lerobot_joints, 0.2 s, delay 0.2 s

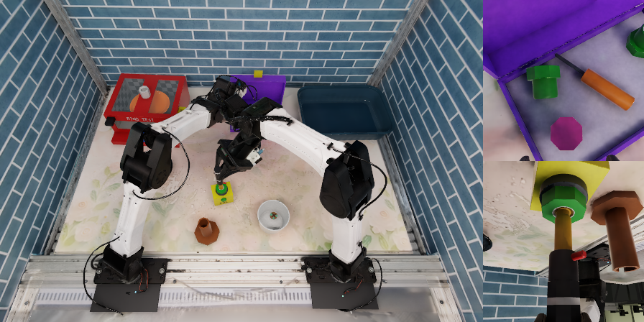R joints 42 113 103 -70 -39 104, 236 45 167, -33 55 -77, -86 -51 1, 20. L joints -29 134 110 -24 1 1, 532 -2 83, 57 -34 -74, -52 -86 0, 47. Camera -118 -8 833, 51 -1 -86, -1 -100 1
{"right_j1.pos": 42.3, "right_j2.pos": 113.5, "right_j3.pos": 102.6, "right_j4.pos": -70.0, "right_j5.pos": -38.8, "right_j6.pos": 103.9, "right_grip.pos": 21, "left_j1.pos": -29.0, "left_j2.pos": 133.7, "left_j3.pos": 109.9, "left_j4.pos": -23.6, "left_j5.pos": 0.7, "left_j6.pos": 0.8, "left_grip.pos": 51}

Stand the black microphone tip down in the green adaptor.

{"right_j1.pos": 42.3, "right_j2.pos": 113.1, "right_j3.pos": 101.1, "right_j4.pos": -68.5, "right_j5.pos": -38.8, "right_j6.pos": 103.8, "right_grip.pos": 0, "left_j1.pos": -29.0, "left_j2.pos": 133.7, "left_j3.pos": 109.9, "left_j4.pos": -23.6, "left_j5.pos": 0.7, "left_j6.pos": 0.8, "left_grip.pos": 52}
